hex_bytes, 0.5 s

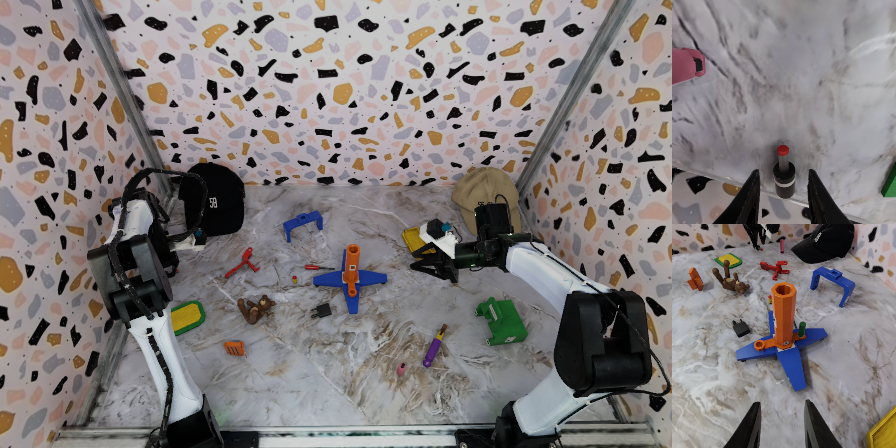R 208 703 496, -85 49 21, 24 -1 97, 30. L -424 833 551, -1 100 0, 48 1 -87, 34. Camera 867, 2 76 65, 100 -3 0

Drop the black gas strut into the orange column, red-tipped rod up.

800800800800800800AD77FC80B86E7F2814800A57
